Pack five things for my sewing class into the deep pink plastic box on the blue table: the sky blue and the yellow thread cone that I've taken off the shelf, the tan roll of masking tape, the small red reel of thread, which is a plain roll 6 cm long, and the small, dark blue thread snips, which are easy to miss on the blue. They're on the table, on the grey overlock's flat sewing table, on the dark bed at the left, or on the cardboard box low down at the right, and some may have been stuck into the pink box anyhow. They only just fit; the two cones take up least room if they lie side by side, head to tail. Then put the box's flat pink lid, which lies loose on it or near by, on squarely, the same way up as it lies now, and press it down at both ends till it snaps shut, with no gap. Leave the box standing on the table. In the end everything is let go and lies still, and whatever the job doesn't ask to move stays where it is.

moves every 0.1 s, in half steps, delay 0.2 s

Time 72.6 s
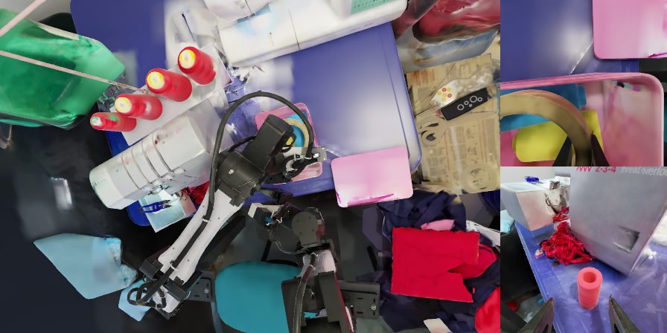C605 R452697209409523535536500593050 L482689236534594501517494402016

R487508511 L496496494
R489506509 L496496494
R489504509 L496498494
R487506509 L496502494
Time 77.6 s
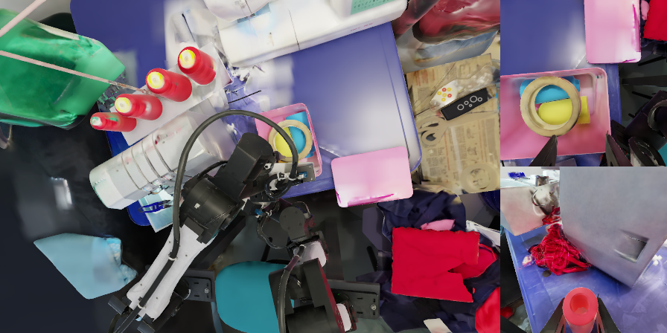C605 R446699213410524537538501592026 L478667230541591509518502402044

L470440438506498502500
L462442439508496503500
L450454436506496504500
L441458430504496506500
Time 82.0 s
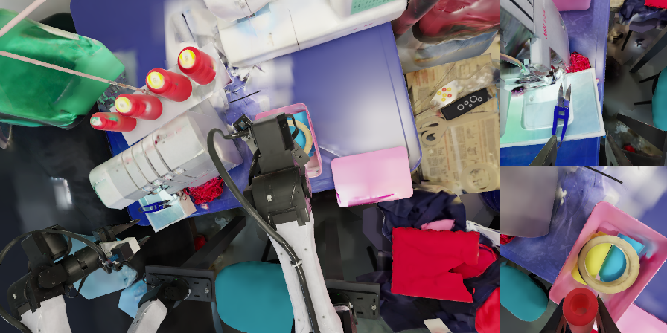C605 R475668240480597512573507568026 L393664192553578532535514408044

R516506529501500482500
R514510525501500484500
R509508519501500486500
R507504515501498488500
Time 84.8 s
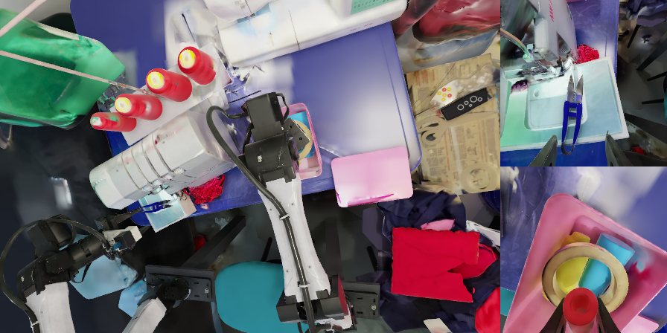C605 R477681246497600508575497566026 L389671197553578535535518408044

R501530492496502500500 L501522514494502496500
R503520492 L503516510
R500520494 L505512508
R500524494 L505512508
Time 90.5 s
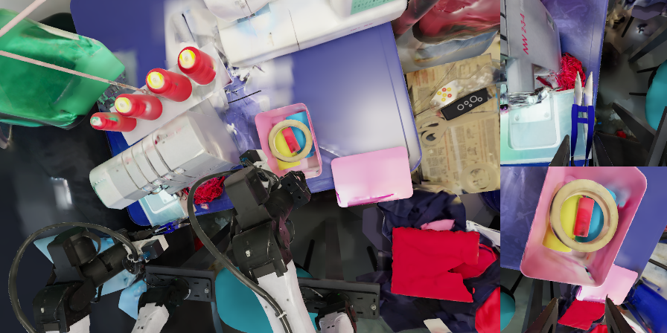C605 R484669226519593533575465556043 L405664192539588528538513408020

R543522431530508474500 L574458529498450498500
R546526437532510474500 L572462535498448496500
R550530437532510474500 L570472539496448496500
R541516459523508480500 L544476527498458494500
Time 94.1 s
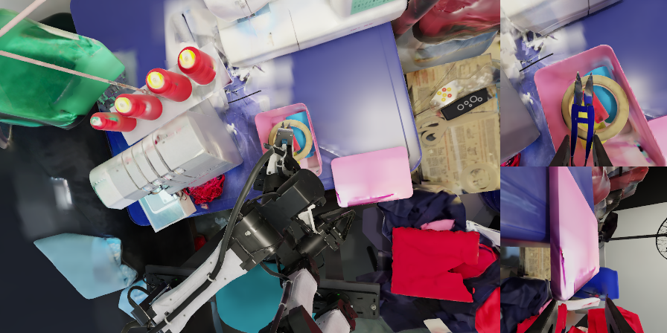C605 R517703202571524567530405502043 L476672240494583556599514490020

L504476502504498494500
L502474502504498494500
L502476502504498494500
L504476502504498494500
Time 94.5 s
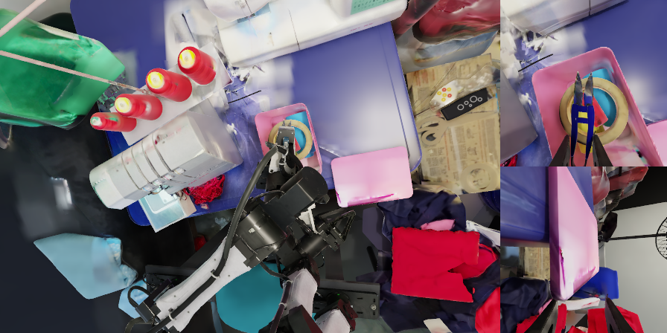C605 R517703202571524567530405502043 L477672241493582557599514492020

L504476502504498494500
L504476502502498494500
L502480500
L500488498
L498496498
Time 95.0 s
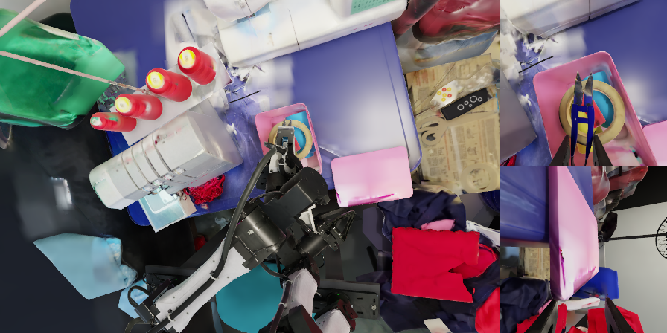C605 R517703202571524567530405502043 L478670241494582558599512493020

L498498498
L498498498
hold
hold
hold
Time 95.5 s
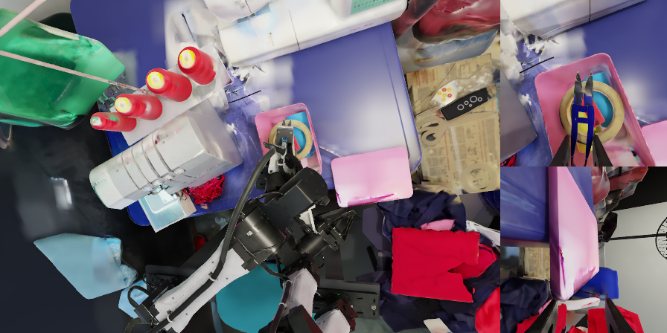C605 R517703202571524567530405502043 L478670241495582557599511493020

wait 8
L498496500
L500510494
L503524488
L503540488
L503554490
L503544490
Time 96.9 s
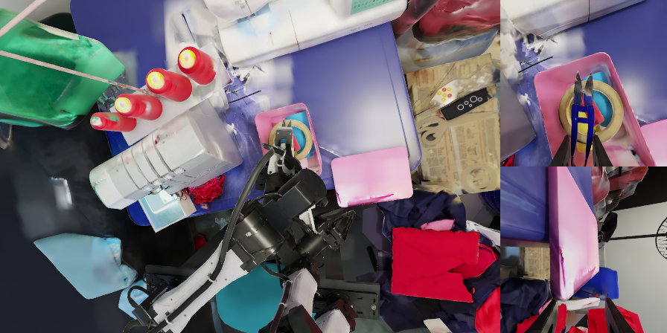C605 R517703202571524567530405502043 L478671241495581558599510493020

L501540492
L504536496
L502538494
L502530494
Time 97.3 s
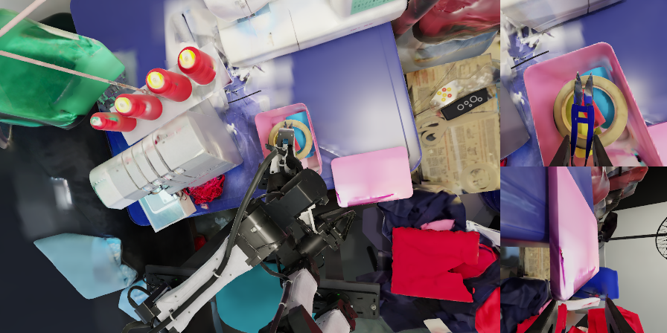C605 R517703202571524567531405502043 L478676241495582558599510493020

L502528494
L504528496
L502534494
L502538494
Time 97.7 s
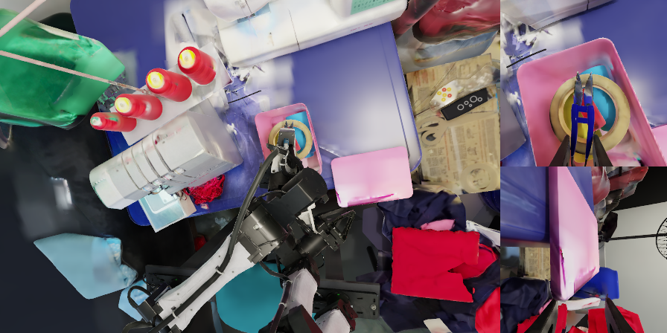C605 R517703202571524567531405502043 L478679241496581558599510493020

L502538494
L502532494
L500530494
L500528494
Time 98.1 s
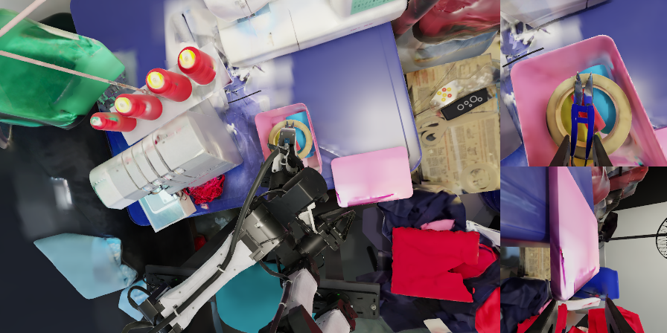C605 R517703202571524567531405502043 L478681241496581558599510493020

L500526494
L500526494
L500526494
L500522494
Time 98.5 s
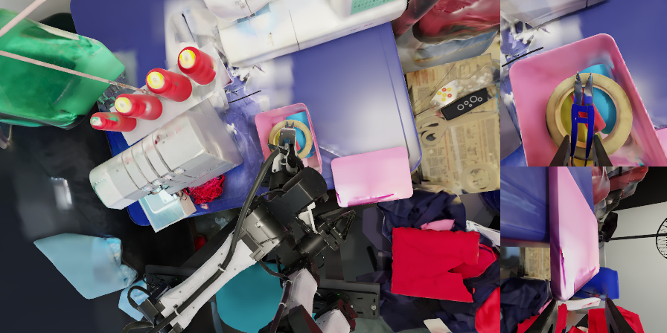C605 R517703202571524567531405502043 L478681241496581558599510493020

L502516496
L500512500
L498512500
L498512502
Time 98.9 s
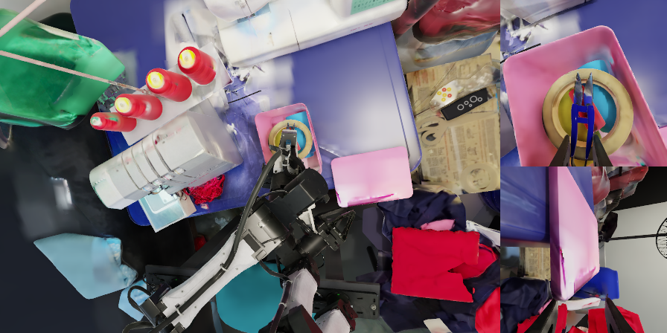C605 R517703202571524567531405502043 L478683240496582558599510493020

L498510500
L498508502
L498508502
L498508502
L498506502
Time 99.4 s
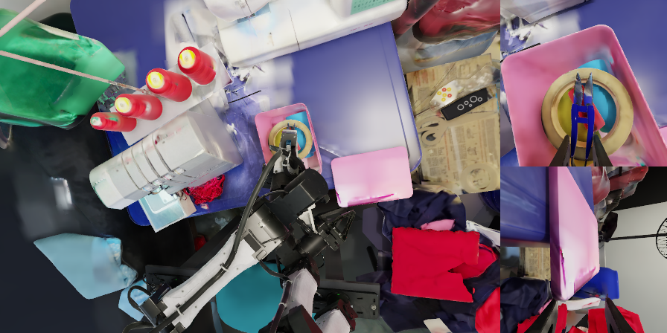C605 R517703202571524567531405502043 L478683240496582558599510493020

hold
hold
hold
L500498500502500500514
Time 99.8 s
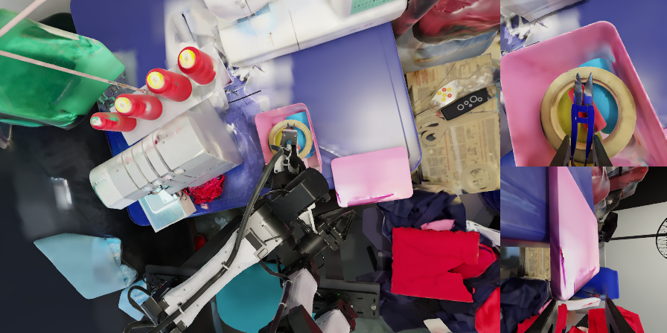C605 R517703202571524567531405502043 L478684240495582557599511493020

L500498500502500500512
L500500500500500500506
hold
hold
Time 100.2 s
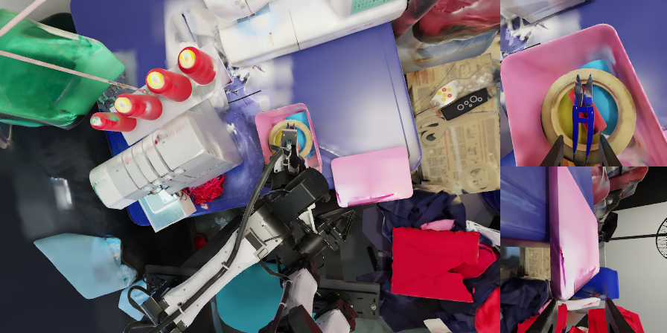C605 R517703202571524567531405502043 L478684240495581558599511494031

hold
L500478498
L502456498
L506430502
L513412511506502494500
L500414500502504494524
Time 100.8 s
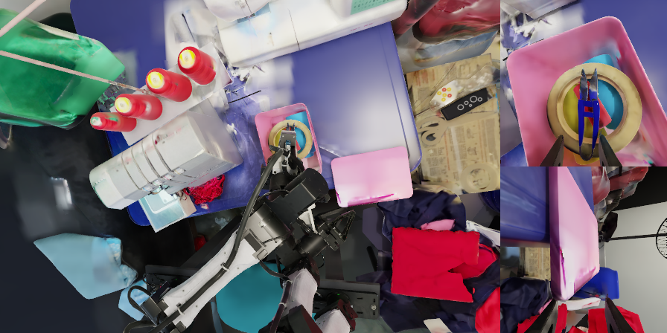C605 R517703202571524567531405502043 L477682239492583556599514493031

L487418489498506494524
L472418476494510494512
L462402467495514488500
L456388463497514484500
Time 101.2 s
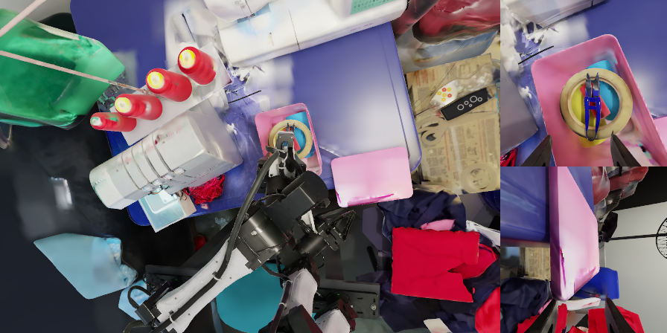C605 R517703202571524567531405502043 L475674237491584553598516492055

L443400456495514486500
L439424448493516489500
L440440442489518491500
R496502502 L438446442489518491500
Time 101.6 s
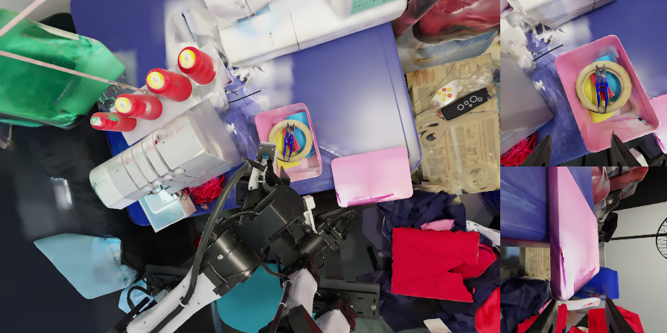C605 R517703202571524567531405502043 L469662232498585552599510487055

R494504504 L436444444491518489500
R490506505502500500500 L432446443491516489500
R485506507 L430448443493514489500
R483506507506500500500 L432454445495514490500
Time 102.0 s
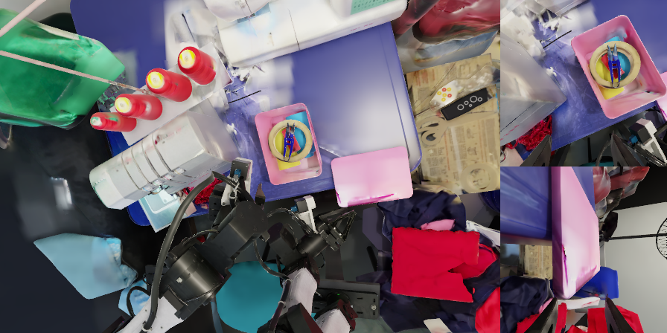C605 R517704202571524566530405502043 L458656223502588547598508481055

R483504509508500501500 L430458445495512490500
R481500511510500501500 L430462445497512490500
R485498511508500501500 L427464447499510490500
R485496513508500499500 L428466445499510490500
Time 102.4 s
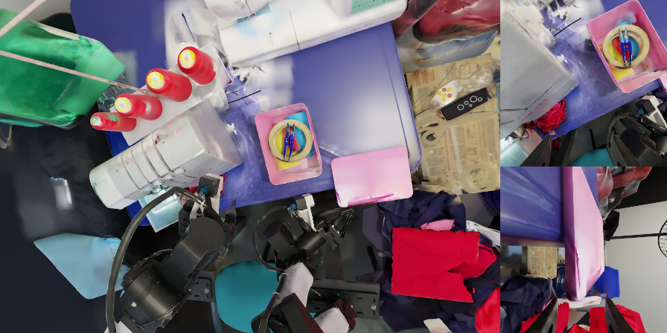C605 R516706202571525565531405503043 L446650215506590544597504478055

R485494513508500499500 L428468445499508492500
R485492515508498497500 L429472447501506492500
R487492515508498497500 L429476447503506492500
R489492513504498494500 L429478447505504492500
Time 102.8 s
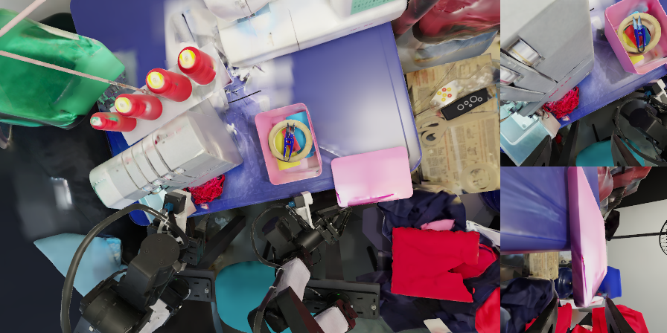C605 R515707203572524565532405500043 L433646208508590544598502478055

R489494511501498492500 L429480447505504490500
R489492515503500492500 L429482447507504490500
R489492517502500494500 L431484447509504493500
R491490517502500494500 L434486445511504493500
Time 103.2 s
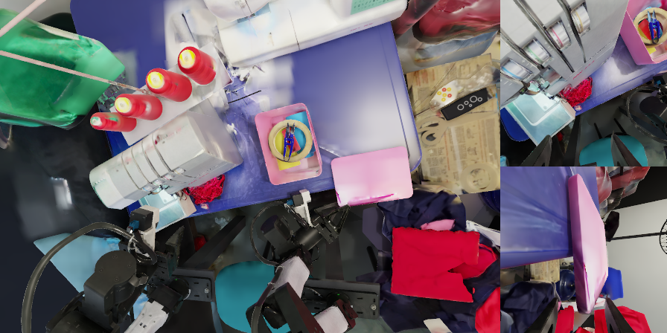C605 R513708205571523566532405499043 L418644200508588546598500482055

R493490516502500494500 L441486450510504495500
R493492512501498492500 L463490461508506495500
R495492510501500492500 L474492468510506497500
R497492508501500492500 L476494470510506497500
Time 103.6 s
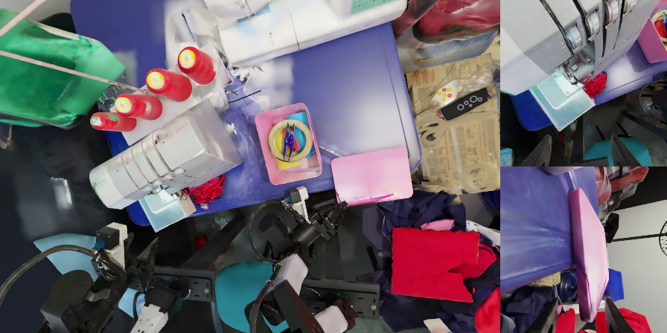C605 R512708207571523567533406498043 L407642194507586551599500487055

R499492508501500492500 L476490470510504497500
R499492508501502492500 L482488475512504497500
R502492504499502492500 L489492479510506497500
R500492504500502494500 L493494481508506497500
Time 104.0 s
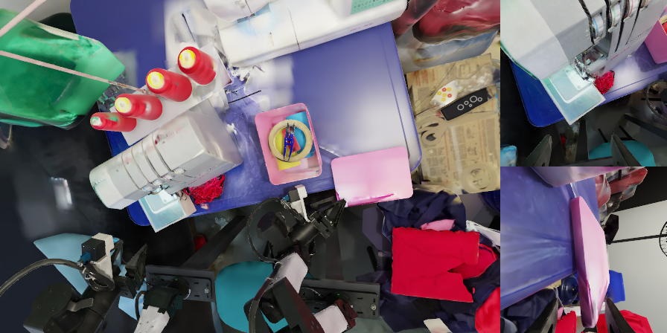C605 R511708208570523567533406497043 L400642190505583555599500490055

R500492506 L495492486508506497500
R498492506 L497492488508506499500
R497492508 L497490486508506499500
R497492508 L497490488508506497500
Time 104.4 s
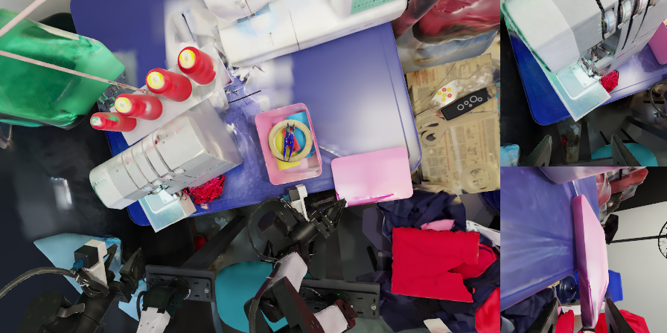C605 R511708208571523567532405498043 L397641188504582557600501492055

R500492504 L501492490506506496500
R502494502 L507494492506508496500
R500494502 L510494495504508496500
R500494502 L510494495504506496500
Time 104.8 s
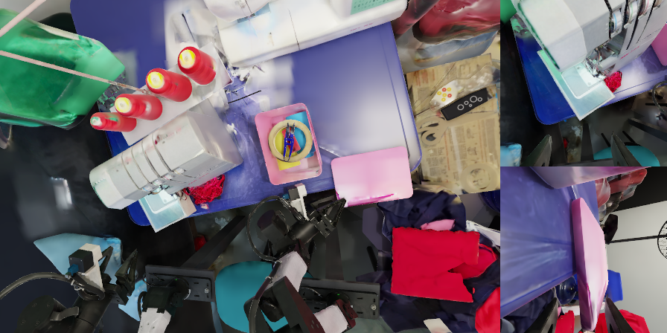C605 R511707209571522567532405498043 L395641187503581559600502492055

R500496502 L510492495504506496500
L510492495504506496500
L508494495504506496500
L506496496
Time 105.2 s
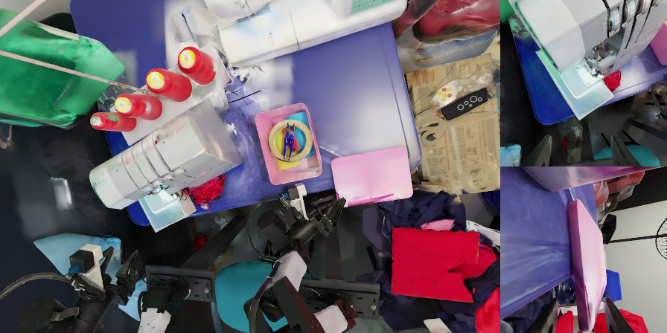C605 R511707209571521567530405497043 L396641186505580559600501491055

hold
hold
hold
hold
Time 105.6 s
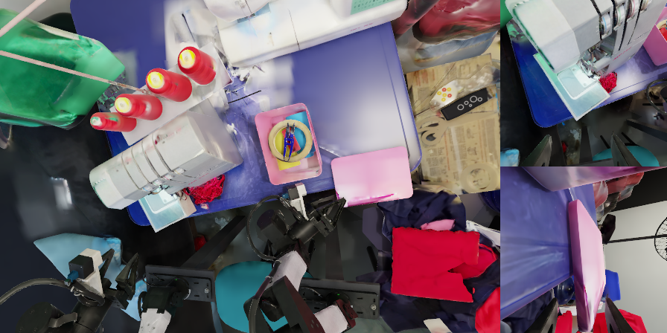C605 R511707209572520567530405497043 L397640186507578562599500489055

hold
R500500500500500500460
R500500500500500500460
R500500500500500500481
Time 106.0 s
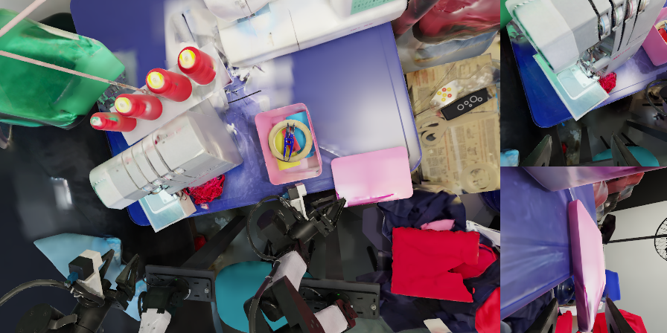C605 R511707209572520567530405497031 L397640186507578562599500489055

R500500500500500500493
R500500500500500500493
R500500500500500500493
hold
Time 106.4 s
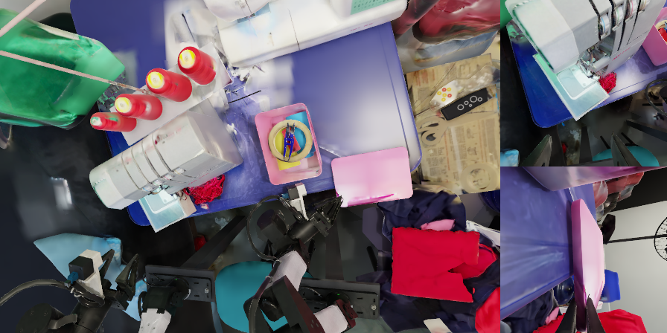C605 R511707209572520567530405497008 L397640186507579562599500489055

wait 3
R502474502498498502493
R504448504496498504493
R512420507491492513493
R518408507491486521493
R522406503487472517493
R518410503485456511493
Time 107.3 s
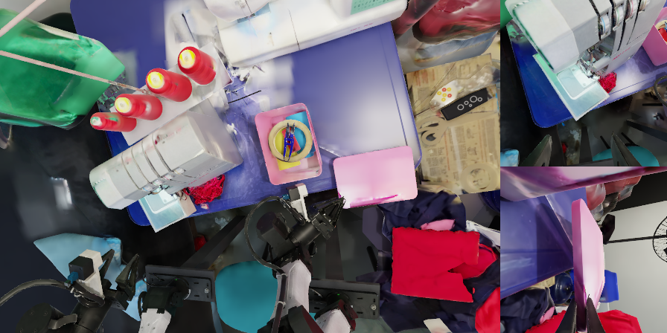C605 R514695210570525567535406497008 L397640186507579562599500489055

R505422508488444499493
R491432517491436491493
R476448524489432483493
R466452530493430481493
